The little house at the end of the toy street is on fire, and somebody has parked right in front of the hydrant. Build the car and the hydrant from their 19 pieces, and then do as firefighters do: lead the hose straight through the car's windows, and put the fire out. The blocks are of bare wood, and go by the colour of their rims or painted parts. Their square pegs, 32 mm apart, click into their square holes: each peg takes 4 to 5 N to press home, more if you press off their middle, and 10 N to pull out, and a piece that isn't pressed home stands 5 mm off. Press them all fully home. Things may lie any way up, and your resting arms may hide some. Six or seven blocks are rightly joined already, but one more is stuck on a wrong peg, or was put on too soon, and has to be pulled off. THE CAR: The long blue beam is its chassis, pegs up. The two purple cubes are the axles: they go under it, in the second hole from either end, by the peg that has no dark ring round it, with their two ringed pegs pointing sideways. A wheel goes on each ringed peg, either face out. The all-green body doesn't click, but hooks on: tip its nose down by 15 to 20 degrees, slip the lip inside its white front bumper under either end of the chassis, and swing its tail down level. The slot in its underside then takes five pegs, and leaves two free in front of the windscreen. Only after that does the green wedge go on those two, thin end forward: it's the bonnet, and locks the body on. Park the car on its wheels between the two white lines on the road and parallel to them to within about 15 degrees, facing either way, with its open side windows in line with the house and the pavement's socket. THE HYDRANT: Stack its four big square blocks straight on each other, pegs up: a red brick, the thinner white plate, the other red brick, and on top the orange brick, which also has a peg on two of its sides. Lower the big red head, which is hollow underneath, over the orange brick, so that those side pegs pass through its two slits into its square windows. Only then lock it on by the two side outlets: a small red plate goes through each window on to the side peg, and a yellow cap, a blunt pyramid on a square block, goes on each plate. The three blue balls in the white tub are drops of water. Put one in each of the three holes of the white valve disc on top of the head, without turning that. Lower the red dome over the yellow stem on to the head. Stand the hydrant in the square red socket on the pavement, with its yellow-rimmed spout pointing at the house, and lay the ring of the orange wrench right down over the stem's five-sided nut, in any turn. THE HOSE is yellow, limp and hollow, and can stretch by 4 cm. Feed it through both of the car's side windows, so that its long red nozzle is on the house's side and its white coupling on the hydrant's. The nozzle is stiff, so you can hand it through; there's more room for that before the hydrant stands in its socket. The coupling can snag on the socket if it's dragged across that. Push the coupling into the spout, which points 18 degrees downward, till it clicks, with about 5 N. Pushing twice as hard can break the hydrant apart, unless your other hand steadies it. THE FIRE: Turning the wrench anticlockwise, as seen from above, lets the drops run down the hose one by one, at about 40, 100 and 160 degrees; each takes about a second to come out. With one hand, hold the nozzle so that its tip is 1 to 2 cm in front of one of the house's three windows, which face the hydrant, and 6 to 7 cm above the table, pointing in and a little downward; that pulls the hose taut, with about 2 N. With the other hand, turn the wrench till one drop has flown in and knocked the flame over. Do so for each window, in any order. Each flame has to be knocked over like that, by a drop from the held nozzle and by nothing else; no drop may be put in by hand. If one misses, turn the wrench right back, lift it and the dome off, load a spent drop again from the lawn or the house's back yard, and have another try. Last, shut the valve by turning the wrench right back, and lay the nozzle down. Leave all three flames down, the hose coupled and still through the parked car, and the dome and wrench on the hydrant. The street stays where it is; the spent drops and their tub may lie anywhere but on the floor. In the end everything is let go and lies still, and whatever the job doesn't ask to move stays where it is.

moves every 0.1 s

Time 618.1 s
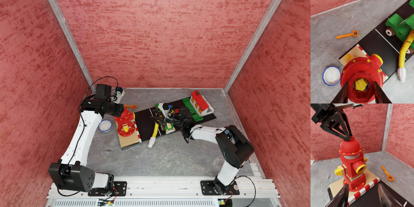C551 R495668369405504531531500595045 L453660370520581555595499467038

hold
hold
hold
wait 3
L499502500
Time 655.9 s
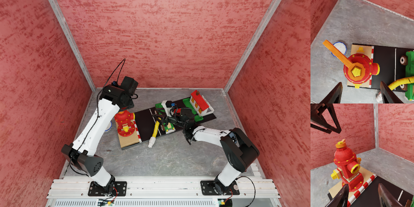C551 R500667372411507544545514588046 L457651368476583549590500545058

R518505514483516503500 L525535474487518501500
R518508513483516502500 L525536477489517500496
R519508512483516502500 L528531482493517498500
R519507511483516502500 L527527484496516496500
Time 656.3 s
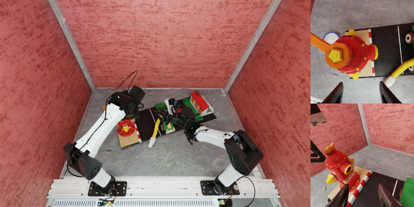C551 R504667375417512555556527578046 L465664361481589541596507528055

R519506511484516503500 L528528485496516496500
R519506512484516503500 L529529485496517496500
R518507511484515503500 L528528486496516496500
R518506511484515503500 L529530486496517496500
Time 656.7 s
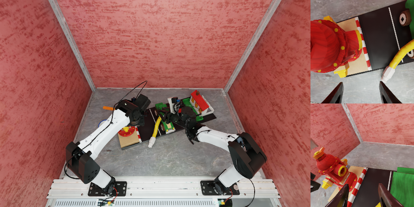C551 R508670378425520563565539565046 L473674357489592538599508511055

R518503512485516503500 L529529486496517495500
R517500512486515503500 L528527486496516495500
R517497513487516504500 L529528485496516495500
R518497513486517504500 L529529485495517496500
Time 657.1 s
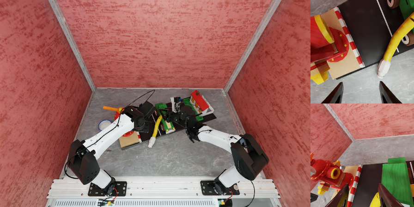C551 R512672380432527568571547552046 L480683354495594535600506497055

R517497512488515504500 L526528486495515496500
R519498513486517504500 L527530486495515497500
R521500514485518504500 L528535485494516497500
R517499511488515503500 L522529487494513498500
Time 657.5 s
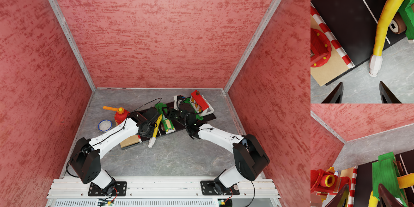C551 R517673384443537574577556531046 L489692349503595531598503479055

R518501511487516503500 L520528488494512498500
R519505511484518504500 L520526489495511498500
R521506513482520504500 L517530490495510498500
R523510514481522504500 L514532491495509499500
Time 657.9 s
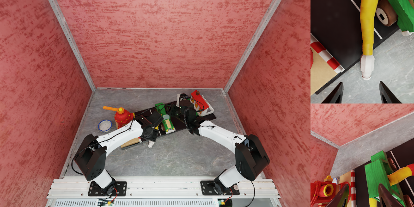C551 R521672387453545576577562512046 L495699347507596527595501469055

R523518513479522503500 L508523494496505499500
R523526512477522502500 L505513495498503498500
R523530511476522502500 L503506495498502498500
R523529509476522502500 L501506493498502499500
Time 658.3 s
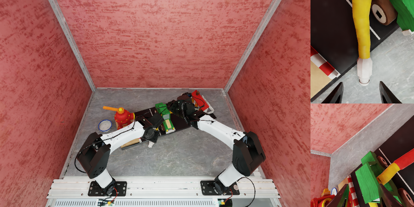C551 R526675390464556575575565488046 L496703348508596526594501467055

R523528508476522502500 L500505493497501500500
R523527507477522502500 L499505492
R523528506477522501500 L499505492497501500500
R523530505476522501500 L499506492497501500500
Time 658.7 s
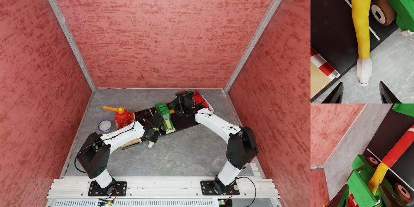C551 R531680394476571567566562458046 L496702348509596526594500467055

R523530504476522501500 L499505492497501500500
R523530503476522501500 L499506492497501500500
R524530501476522501500 L499505492497501500500
R523529500476522501500 L499505492
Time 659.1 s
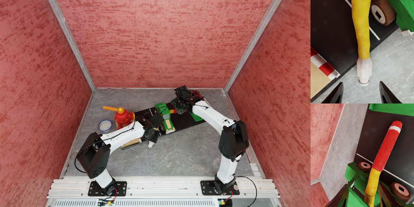C551 R536685398486582556553554434046 L496702348509596526594500467055

R522529499476521501500 L499505492497501500500
R519528497476519501500 L499505492497501500500
R515525493480514500500 L499505492497501500500
R513524491482512500500 L498505493
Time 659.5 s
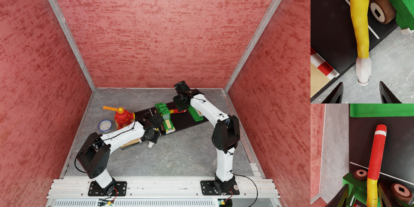C551 R541689400492590544539543419046 L496703347509596525594500466055

R511522489483511500500 L498504495
R509519493486509500500 L499502497
R508520494488507499500 L499501498
R507521493490505498500 L499500498
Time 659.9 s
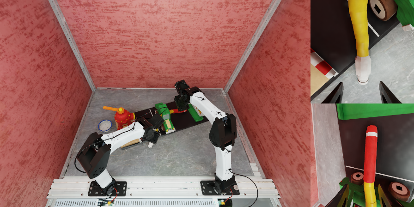C551 R542692400494593536532536412046 L496704346509597524594499466055

R505521495491504498500
R504520497492503499500
R504517497493502499500
R505514496494502498500
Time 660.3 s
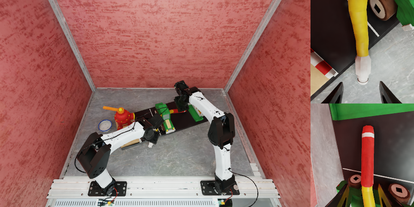C551 R543694400494594533530534411046 L496704346509597524594499466055

R504511496495501498500
R503511496495501498500
R503511496495501498500
R503511496495501498500
R503511496495501498500
R503512496495501498500
R503510496496501498500
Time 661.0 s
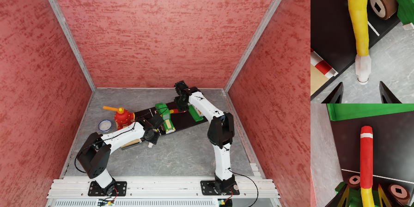C551 R543695400495595532529532410046 L496704346509597523594499466055

R503508496496501499500
R503507496497501499500
R503507496497500499500
R503507497497500498500
R503507497497500498500
R503507497497501498500
R503507497497501498500
R503507497497501498500
R503507497497500498500
R503507497497500498500
R503506497497500499500
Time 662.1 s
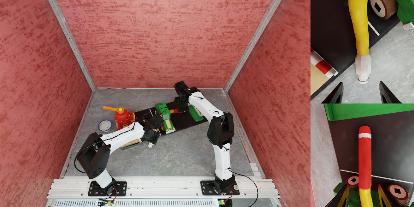C551 R543696400495595531529531410046 L496704346509597523594499466055

R502505498
R502504498
R502504498
R502504499
R502504499
R502505499
R501505498
R501505498
R501510501498500498500 L501506502
R501516503497500498500 L503512503
R501523506497500498500 L504519505500501500500
R501526508498500498500 L506524508
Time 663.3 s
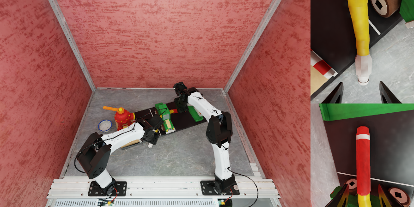C551 R543699400496596529529529409046 L496705346509597523594499466055

R502520507 L506522508
R502517508 L506522509
R502518506 L505519509
R502521505 L505518509
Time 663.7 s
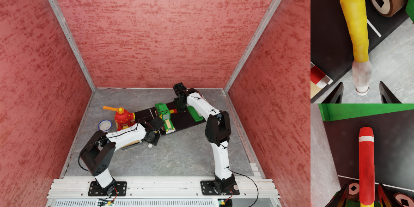C551 R543703403496595530529530409046 L497711347509597523594499465055

R503523503498500498500 L504519507
R503522502498500498500 L503518507
R503520501498500498500 L503517507
R503517500 L502514506
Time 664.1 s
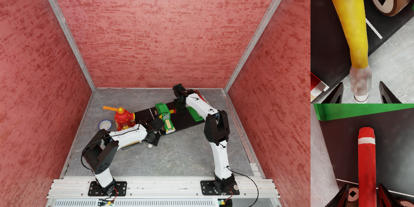C551 R543706404496595530529530409046 L498714347510597523594499465055

R503517501 L502514506
R504518501498499498500 L501515506
R504517500498499498500 L501514506
R504515499498499498500 L500513505
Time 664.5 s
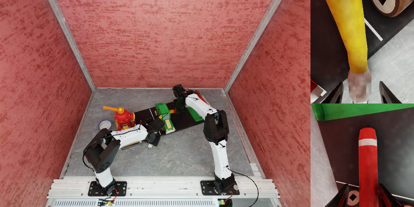C551 R543708405496595530528530409046 L498716348510597524593499464055

R504513498498499498500 L499510505
R503511497498499498500 L499509505
R503512497498499497500 L499509504
R503512497498499497500 L499509504
R503511497498499498500 L499509504
R504511497498499497500 L499509504
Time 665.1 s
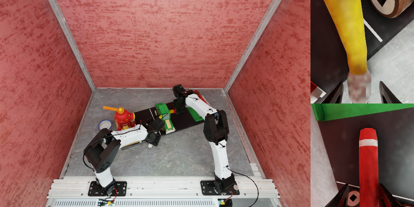C551 R543708405496595530528530409046 L499716348510597524593499464055

R504512497498499497500 L498509504
R504512496497499497500 L499507503
R504512496498499497500 L499503502
R504511496498499497500 L500501502
